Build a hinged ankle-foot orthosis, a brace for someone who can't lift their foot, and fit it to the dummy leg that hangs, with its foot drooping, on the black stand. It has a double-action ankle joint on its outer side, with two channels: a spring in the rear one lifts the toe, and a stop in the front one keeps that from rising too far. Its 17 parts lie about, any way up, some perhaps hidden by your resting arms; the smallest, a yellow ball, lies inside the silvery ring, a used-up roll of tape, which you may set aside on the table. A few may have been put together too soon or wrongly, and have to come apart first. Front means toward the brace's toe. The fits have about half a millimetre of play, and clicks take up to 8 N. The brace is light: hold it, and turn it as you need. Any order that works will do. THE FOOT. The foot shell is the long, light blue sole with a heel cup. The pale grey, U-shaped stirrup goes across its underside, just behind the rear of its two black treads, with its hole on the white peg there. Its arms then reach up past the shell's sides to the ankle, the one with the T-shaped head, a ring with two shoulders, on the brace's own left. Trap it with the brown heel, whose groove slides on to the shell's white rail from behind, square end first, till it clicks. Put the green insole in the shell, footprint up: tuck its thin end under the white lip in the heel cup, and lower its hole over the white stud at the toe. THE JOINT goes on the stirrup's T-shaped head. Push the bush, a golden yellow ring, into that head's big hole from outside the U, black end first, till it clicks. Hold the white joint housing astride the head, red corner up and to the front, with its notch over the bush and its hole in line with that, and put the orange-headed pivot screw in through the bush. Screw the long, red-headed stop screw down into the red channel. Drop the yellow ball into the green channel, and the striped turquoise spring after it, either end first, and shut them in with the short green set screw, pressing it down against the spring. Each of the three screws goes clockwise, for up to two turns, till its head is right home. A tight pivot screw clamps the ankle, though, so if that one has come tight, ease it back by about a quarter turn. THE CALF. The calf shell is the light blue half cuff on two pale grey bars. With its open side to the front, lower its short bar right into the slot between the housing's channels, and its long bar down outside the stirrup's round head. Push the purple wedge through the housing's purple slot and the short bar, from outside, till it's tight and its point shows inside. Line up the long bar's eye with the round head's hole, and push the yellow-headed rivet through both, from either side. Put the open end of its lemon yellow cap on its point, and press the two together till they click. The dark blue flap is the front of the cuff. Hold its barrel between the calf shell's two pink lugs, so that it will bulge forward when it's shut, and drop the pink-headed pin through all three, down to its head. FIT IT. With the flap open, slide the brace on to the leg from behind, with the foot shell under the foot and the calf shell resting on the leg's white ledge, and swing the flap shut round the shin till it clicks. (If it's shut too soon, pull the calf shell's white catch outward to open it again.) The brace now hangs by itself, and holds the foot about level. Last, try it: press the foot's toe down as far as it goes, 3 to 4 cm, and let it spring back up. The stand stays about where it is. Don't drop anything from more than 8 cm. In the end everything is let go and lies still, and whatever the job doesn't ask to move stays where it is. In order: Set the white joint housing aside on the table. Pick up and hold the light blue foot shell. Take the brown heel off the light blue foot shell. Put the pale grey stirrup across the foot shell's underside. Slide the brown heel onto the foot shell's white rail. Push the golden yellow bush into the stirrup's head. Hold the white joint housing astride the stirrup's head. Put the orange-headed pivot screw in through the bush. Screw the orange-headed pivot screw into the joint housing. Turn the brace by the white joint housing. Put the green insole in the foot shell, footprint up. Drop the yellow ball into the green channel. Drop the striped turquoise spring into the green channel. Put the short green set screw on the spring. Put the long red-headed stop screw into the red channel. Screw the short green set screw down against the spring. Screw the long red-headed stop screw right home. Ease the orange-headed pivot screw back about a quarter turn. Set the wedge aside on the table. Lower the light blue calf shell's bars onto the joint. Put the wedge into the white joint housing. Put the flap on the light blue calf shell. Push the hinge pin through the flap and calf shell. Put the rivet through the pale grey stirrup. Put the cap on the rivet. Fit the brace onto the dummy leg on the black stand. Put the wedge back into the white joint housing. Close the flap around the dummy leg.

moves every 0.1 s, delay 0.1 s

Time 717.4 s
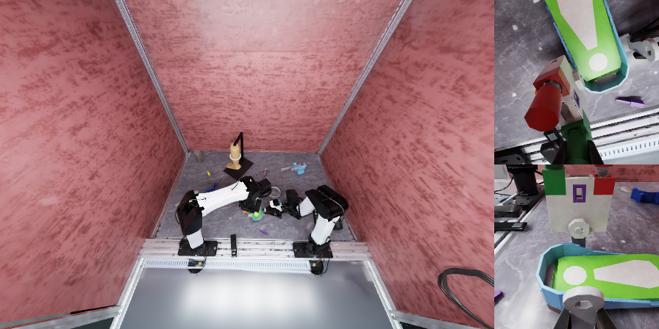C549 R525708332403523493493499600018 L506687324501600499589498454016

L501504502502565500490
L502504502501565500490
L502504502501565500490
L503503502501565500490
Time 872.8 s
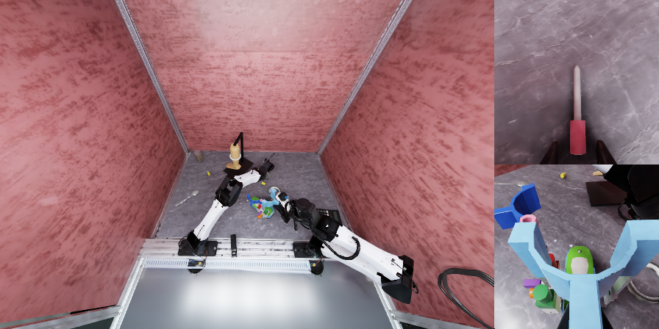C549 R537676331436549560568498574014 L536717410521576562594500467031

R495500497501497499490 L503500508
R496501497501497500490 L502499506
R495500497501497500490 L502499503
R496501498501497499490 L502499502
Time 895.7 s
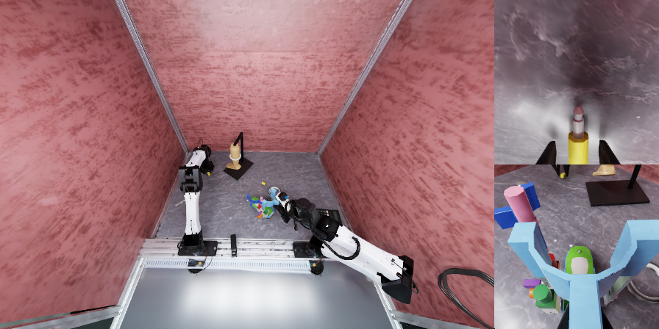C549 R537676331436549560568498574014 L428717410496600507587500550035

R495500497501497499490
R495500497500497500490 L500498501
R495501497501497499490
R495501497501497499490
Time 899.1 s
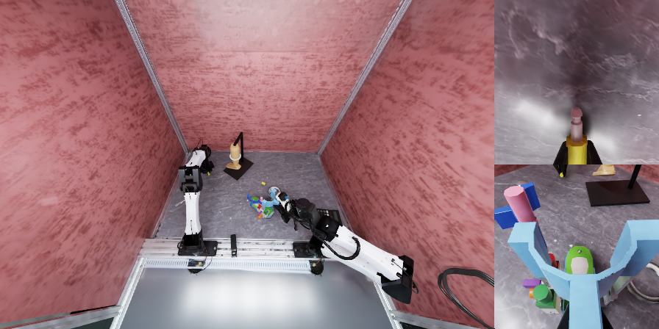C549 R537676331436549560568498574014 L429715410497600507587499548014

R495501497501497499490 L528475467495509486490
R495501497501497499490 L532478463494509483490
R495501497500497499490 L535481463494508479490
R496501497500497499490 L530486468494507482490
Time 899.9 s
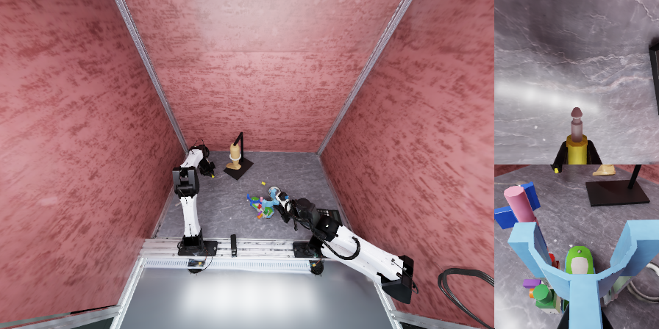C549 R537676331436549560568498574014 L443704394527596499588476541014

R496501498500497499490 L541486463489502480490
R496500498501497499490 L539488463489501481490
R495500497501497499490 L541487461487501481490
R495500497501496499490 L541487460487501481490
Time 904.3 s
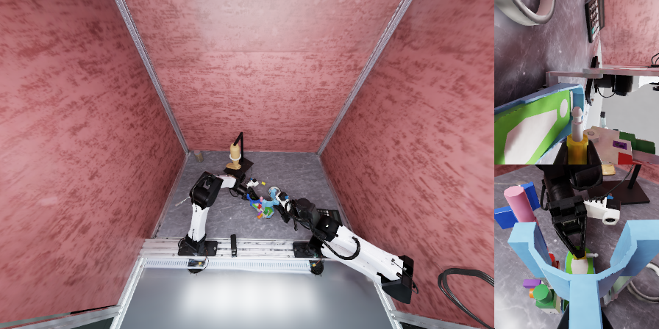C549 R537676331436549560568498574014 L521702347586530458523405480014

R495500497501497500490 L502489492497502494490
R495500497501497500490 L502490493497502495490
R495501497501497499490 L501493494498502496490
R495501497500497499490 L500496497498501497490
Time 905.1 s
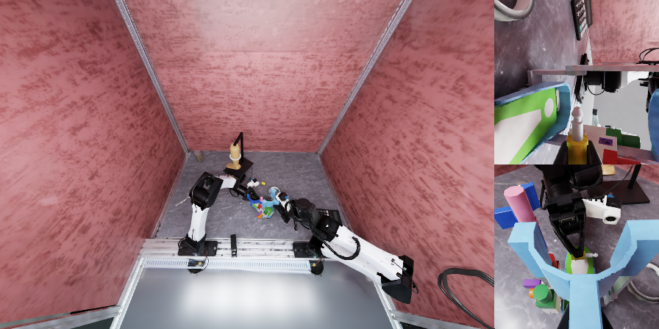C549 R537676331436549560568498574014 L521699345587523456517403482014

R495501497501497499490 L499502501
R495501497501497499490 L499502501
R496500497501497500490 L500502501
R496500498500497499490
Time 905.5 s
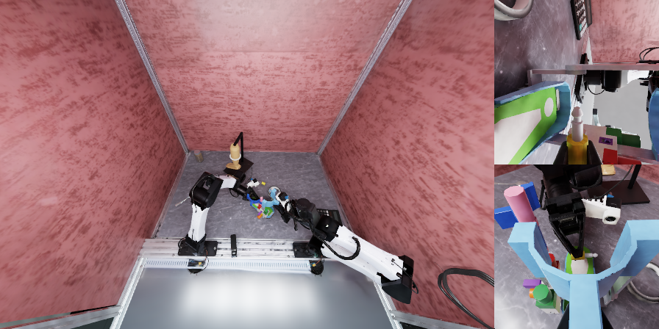C549 R537676331436549560568498574014 L521699345587523456516403482014

R496501498501497499490
R495500497501497499490
R495500497501496500490
R495501497500497500490
R495501497500497499490
R495501497501496499490
R495500497501497499490
R495500497500497500490
R495501497501497499490
R495501497501497499490 L506503497
R495500497501497500490 L511504494500501502490
R496501498500497499490 L516505490
R496500498501497499490 L518506488500502501490
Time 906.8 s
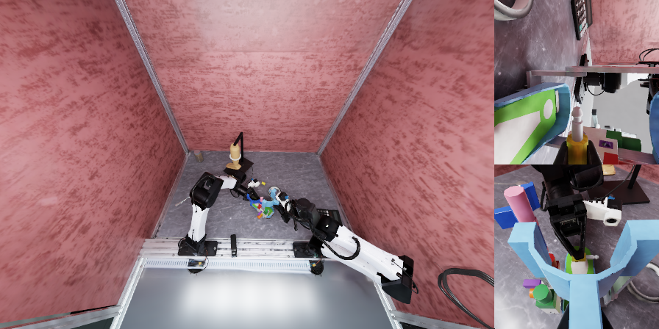C549 R537676331436549560568498574014 L524699344586523454517403483014

R495500497501497499490 L517507490
R495500497501496499490 L517505494502501501490
R495501497500498500490 L516505496503500501490
R496500496 L514505496503500501490
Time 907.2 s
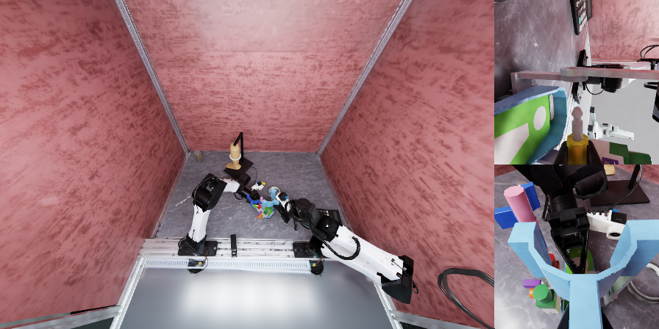C549 R537676331436549560568498574014 L529700340585522452516403484014

R496501496500499500490 L510507498503499501490
R497501496 L508508499502499502490
R497500496501501500490 L508508499502499502490
R497500497 L508508498502499502490
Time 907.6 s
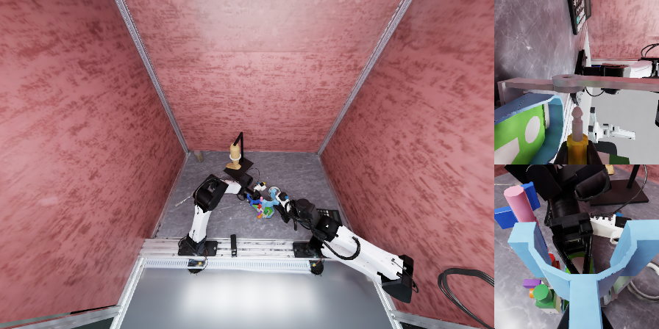C549 R537676330437549561569498573014 L531700338584522451516403484014

R498501497501502500490 L509509498
R499501498 L509511498502499501490
R499501498500502500490 L507511499502498501490
L505511500502498502490
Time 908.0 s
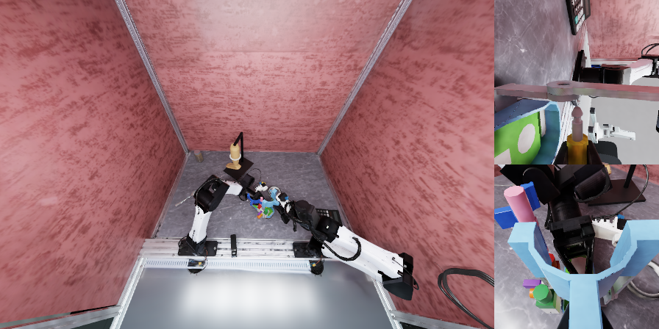C549 R537676330439549562571498571014 L534700337584522451516403484014

R498501499 L503510501502498502490
R498500499 L502509502502498502490
R498500499 L502509501502499501490
R498500498 L502509501502499501490
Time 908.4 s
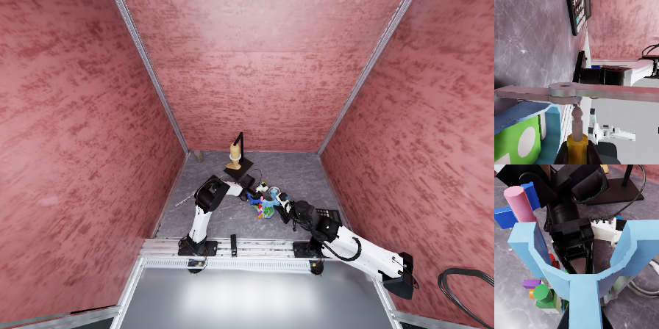C549 R537676330439549563571499570014 L534700337584522451516403484014

R498500499 L501508500
R498500499 L501505500
R498500499 L500502500
R498500499
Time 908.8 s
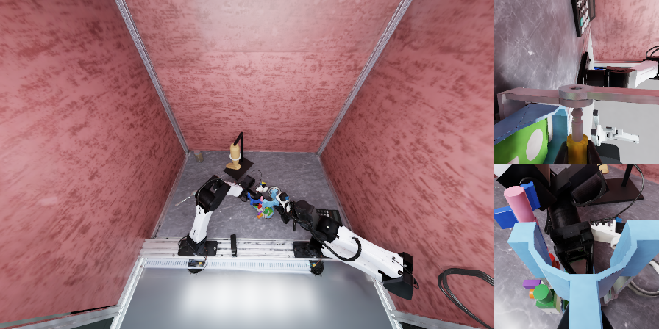C549 R537676330439549563572499570014 L534702337585524452517403482014

R497500498
R497500498
R498500499 L502501500
R498500499 L504502500
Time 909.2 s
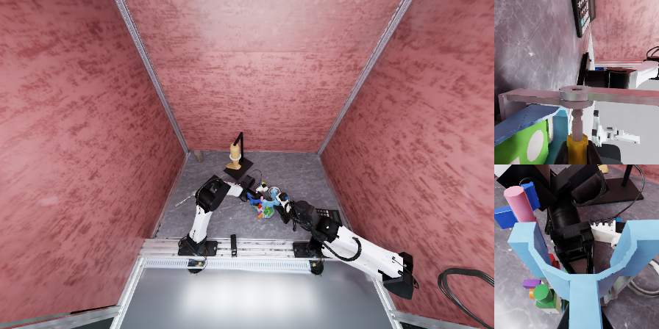C549 R537676330439549563572499570014 L534702338585524452517403482014

R498500499 L506501502
R497500498 L507500504500499501490
R497500498 L509497507
R497500498 L510495510501497499490
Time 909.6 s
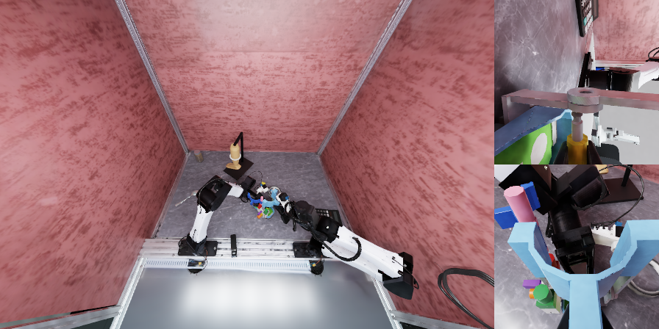C549 R537676330440549563572499570014 L535704337584525452519403484014

R498500499 L509494510502497499490
R497500498 L510493512503497498490
R496501497501497499490 L511494514504498498490
R496501497501497499490 L511494514505498497490
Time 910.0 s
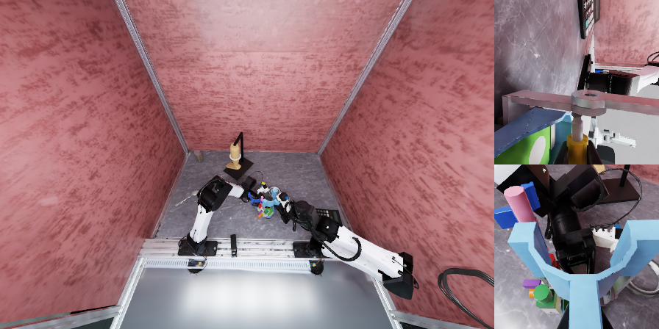C549 R537676331441549564573498569014 L537704337585524452520403487014

R496501497501497499490 L512493516505498497490
R495501496500496500490 L500500500500500500490
R495501496500496500490 L500500500
R495501495500496500490
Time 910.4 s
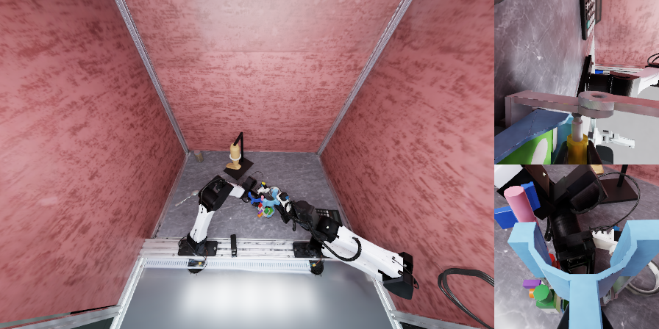C549 R538676331441549564573498568014 L537705337584524452521403488014

R495501495500496500490
R495501496500496500490
R496500496500498500490 L497497502503502497490
R496501497 L494496503504504495490
R497500497500499500490 L493495503505505495490
R499500499500501500490 L494491503503505495490
R500500500500502500490 L493488503501505496490
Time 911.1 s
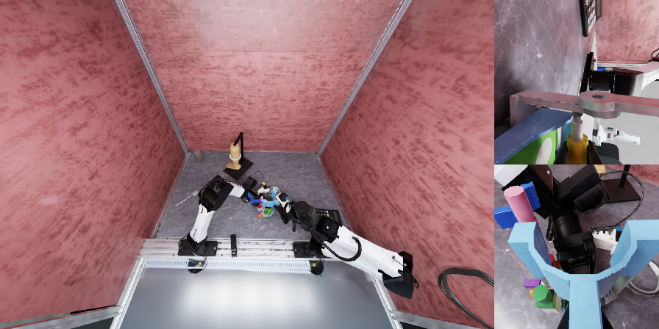C549 R537676330441549564572497569014 L536706337583525451519403482014

L494488502499504497490
R502500501499504501490 L497487501499503497490
R502500501499505501490 L500489500498502497490
R502500501500505501490 L501489500498502496490
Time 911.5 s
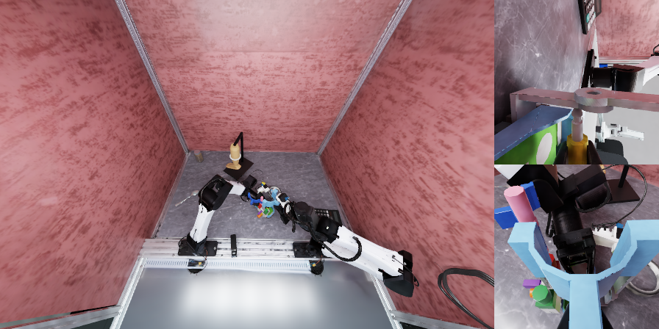C549 R537676330442549565573497568014 L536705337582526449519404480014

R502500502500504501490 L501489501498502496490
R502500502499503501490 L501489501498502496490
R502500502 L501489501498502496490
R502500502 L501489501498502496490
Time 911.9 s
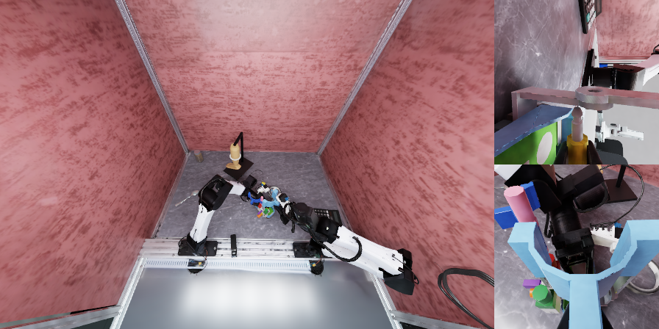C549 R537676330442548566574497567014 L536705337582526449519404480014

R501500502 L501489501498502496490
R501500501 L501490501498501497490
L500494501
L499497500
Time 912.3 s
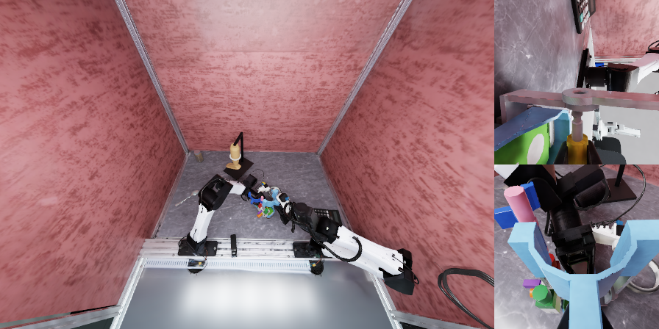C549 R537676330443548566575498566014 L536703337582523448515403481014

L499498501
hold
hold
hold
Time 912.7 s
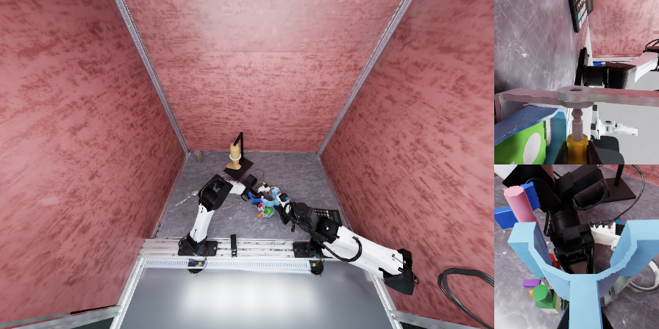C549 R538676330443548566575498566014 L536702337582522447515403482014

hold
hold
hold
hold
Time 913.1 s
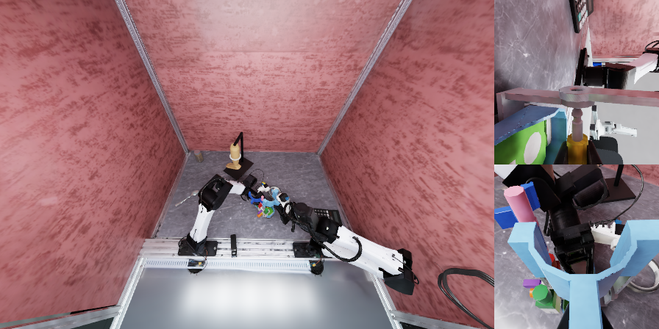C549 R538676330443548567575498566014 L536702337582522448515403483014

R500500499
R501500498
R502500498 L502499501
R503500498 L504499502
R503500498 L504499501
R502500498 L503499501
R502500498 L503499501
R502500498 L503499501
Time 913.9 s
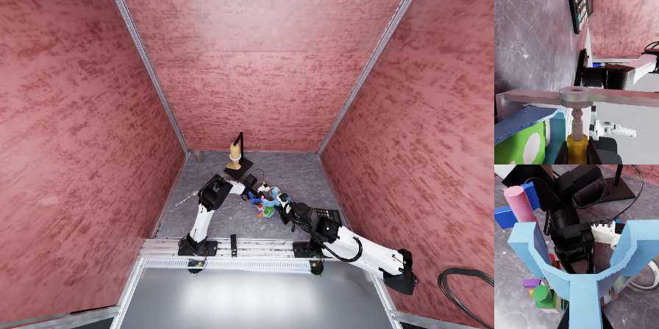C549 R538676330443548567576499565014 L536702338582522448516403483014

R502500498 L503499501
L503500501
L502500500
hold
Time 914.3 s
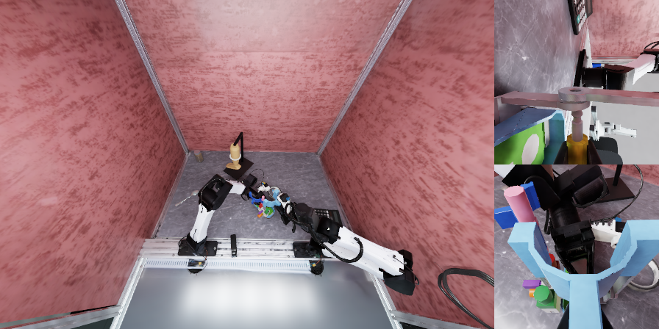C549 R538676330443548567576498565014 L536702338583522448515403483014

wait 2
L502502500
L503502499
L503502499
L503503499
L502503500
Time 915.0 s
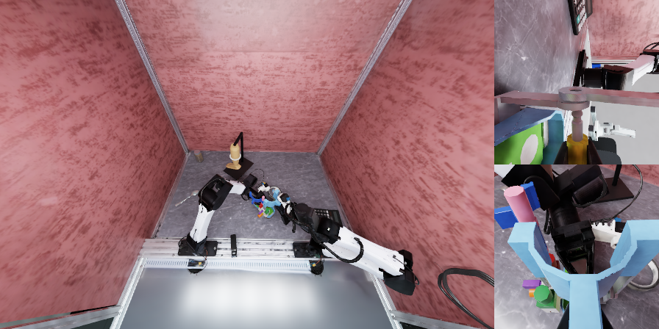C549 R539676330444548567576498565014 L537702338583522448516403484014

L502503500
L502503500
L502503500
L501503500
L501503500
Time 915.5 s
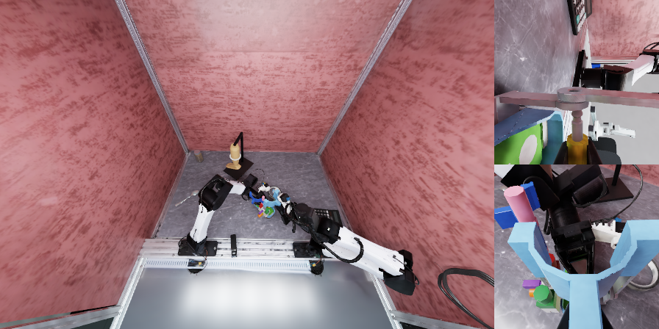C549 R539676330444548567576498565014 L537702338582522448515403484014

L500504500
L500503500
L499503500
L499503500
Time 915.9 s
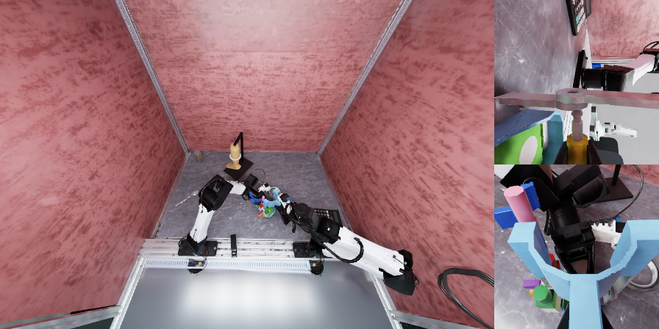C549 R539676330444548567576498565014 L537702338583522448514403482014

L499503500
L499503500
L499503500
L499503500
L499503500
L499503500
L499502500
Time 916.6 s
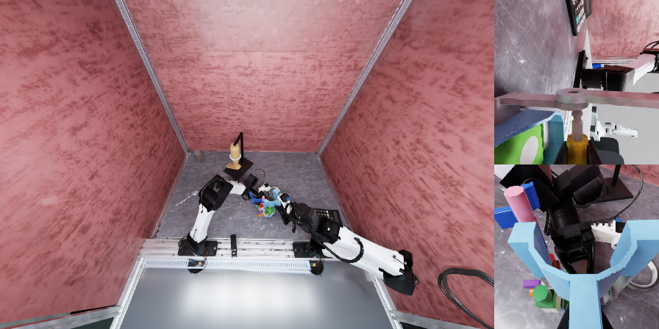C549 R539676330444548567576498565014 L537702338583522448514403482014

hold
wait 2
L499501498
L498501497
L499501496
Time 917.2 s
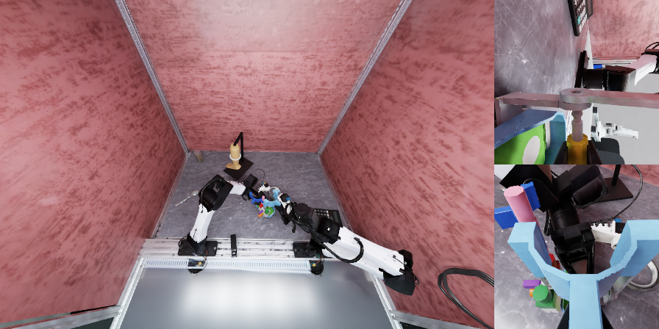C549 R539676330444548567576498565014 L537703338583523449516403482014

L500498495
L501496495
L501494495498502498490
L501494495498502498490
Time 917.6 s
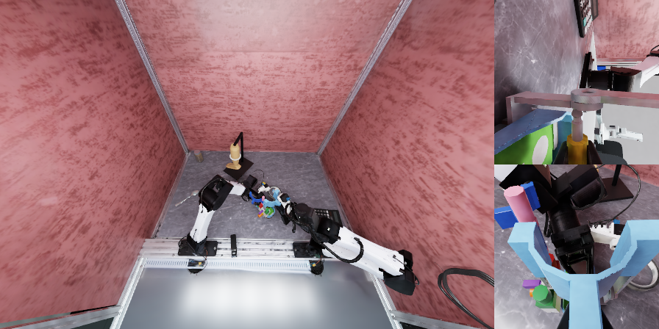C549 R539676330444548567576498565014 L537704338583525450517403481014

L501493495498502498490
L501494495498502498490
L500494496498502498490
L500494496498502498490
L499494497498502498490
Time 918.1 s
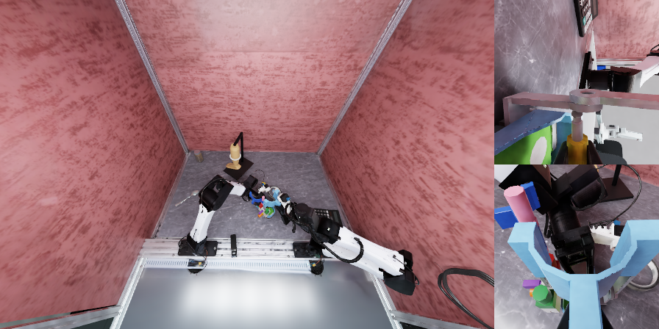C549 R539676330444548567576498565014 L537704338583525450517403481014

L499494497498502498490
L499495498
L499496498
L500497499
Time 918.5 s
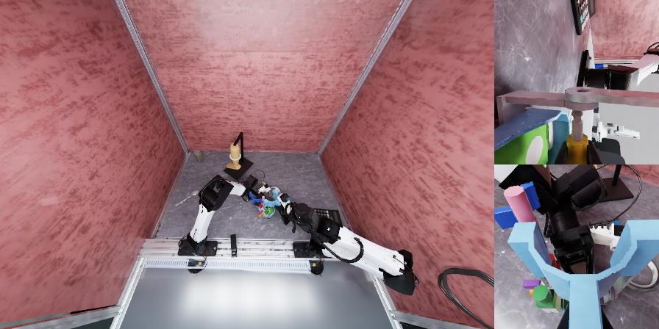C549 R539676330444548567576498565014 L537703337583523448516403482014

L500498500
L500498501
L501498501
L501498502
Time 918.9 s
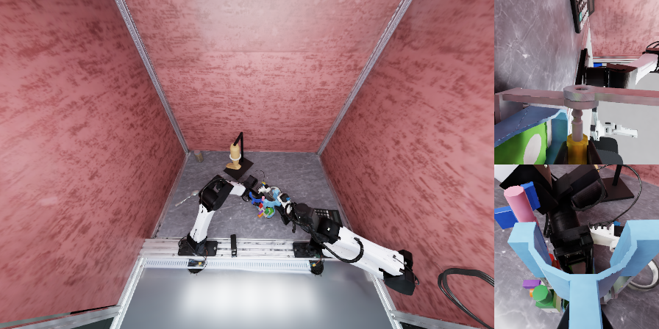C549 R539676330443548567576498565014 L537703336582522448516403483014

L501498502
L501498502
L501499502
hold
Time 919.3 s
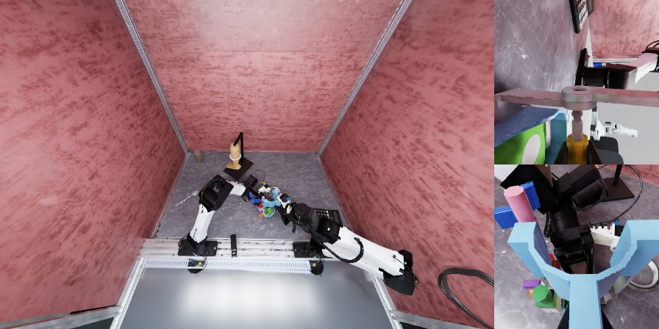C549 R539676330443548567576498565014 L537703337582522448515403483014

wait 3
L501500502
L503500503
L504500504
L505501505
L507502506
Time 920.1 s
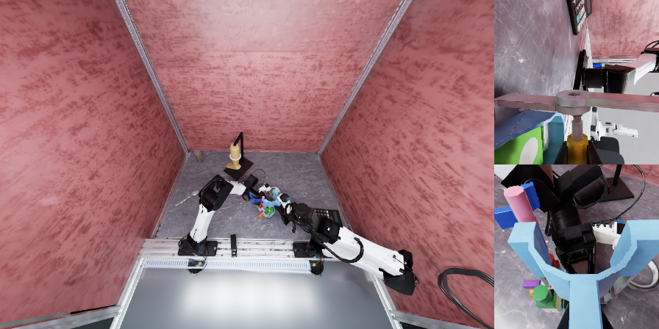C549 R539676330444548567576498565014 L538702337582522448515403482014

L509501508
L510500509
L510499509
L508501506
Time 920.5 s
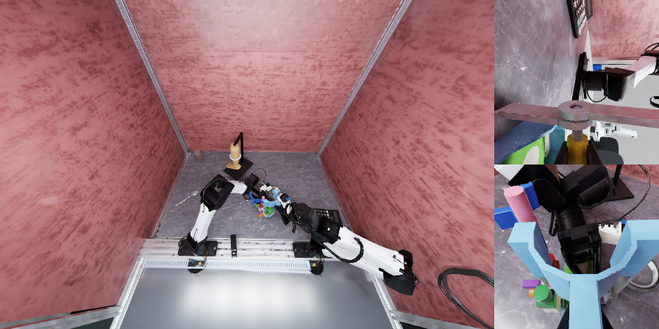C549 R539676330444548567576498565014 L540702339582522447515403483014

L508500507
L500500500500500500490
hold
hold
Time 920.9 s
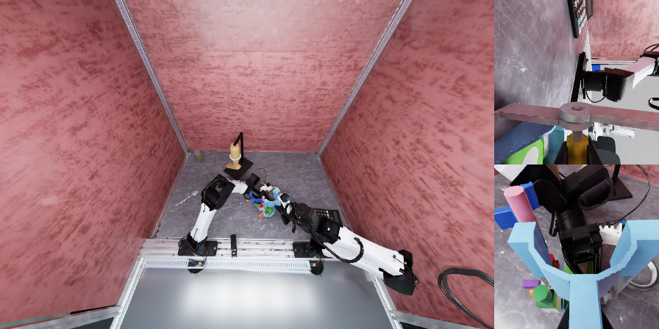C549 R539676330444548567576498565014 L540702339582522447516402485014

hold
L501501500
L502503500502500498490
L502502503
L503501506
L503501507
L505500506
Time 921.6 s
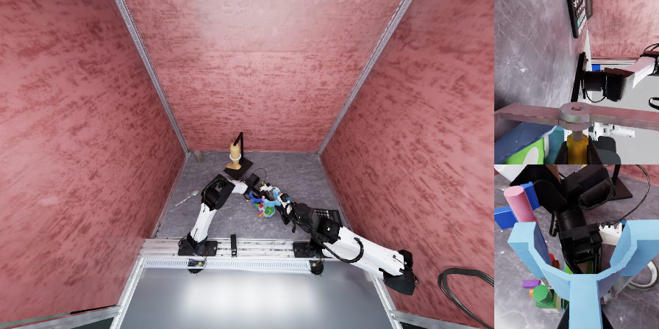C549 R539676330444548567576498565014 L540702339582521447515402484014

L508500504
L510500507
L512500510
L512500510503500498490
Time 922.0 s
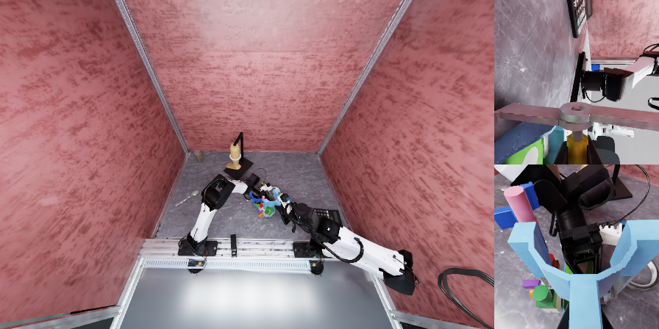C549 R539676330445548568577498564014 L540702339582520446515402485014

R498500499 L511500510503499499490
R497500498 L500500500500500500490
R497500498 L500500500
R497500498
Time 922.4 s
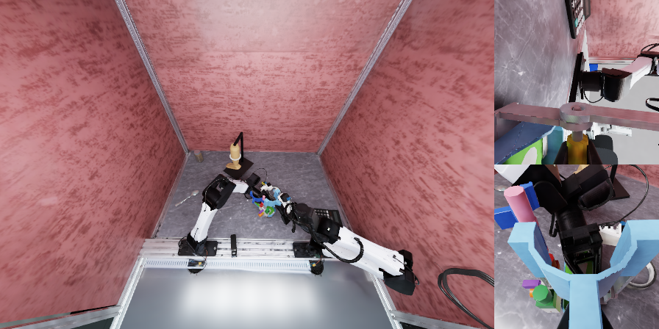C549 R539676330445548568577497564014 L541702340582520446514402486014

R497500498
R498500499
R498500499
R498500499 L501500500501499499490
R498500499 L501500500
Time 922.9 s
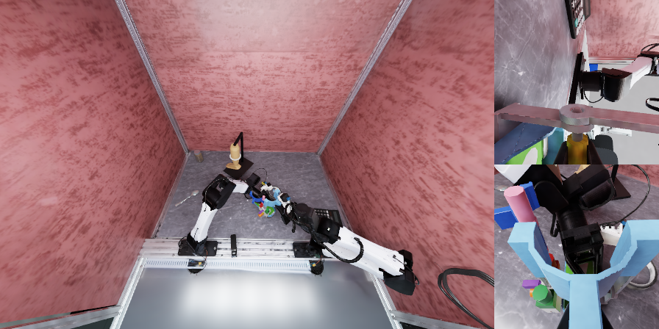C549 R539676330445548568577497564014 L541702340582520446514402486014

R498500499 L501501500502498498490
R498500499 L501501500502498498490
R498500499 L502500500
R498500499 L503499501
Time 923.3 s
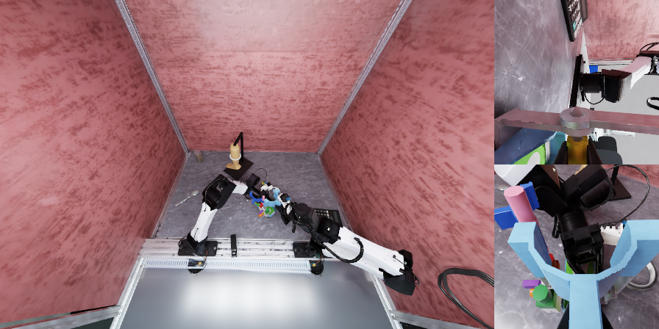C549 R539676330445548568576497565014 L541702340583518447510402483014

L504499502
L505499503
L506499504
L508499505
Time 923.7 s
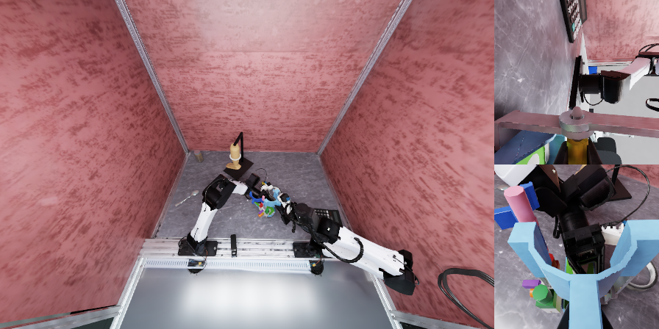C549 R539676330444548568576497565014 L542702340583518447511402484014

L508499505
L508499505
L508499505
L508499505
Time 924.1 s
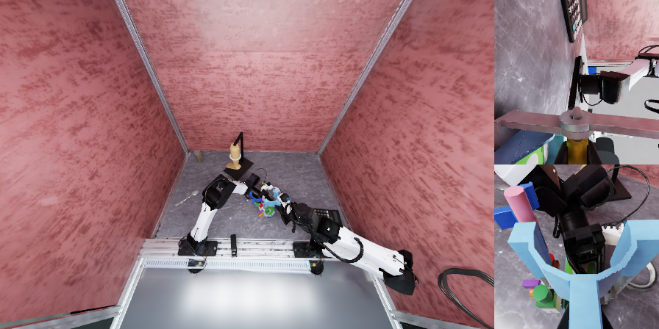C549 R539676330444548568576497565014 L542702341583518447512402485014

L507499505
L507499505
L506499504
L503500500
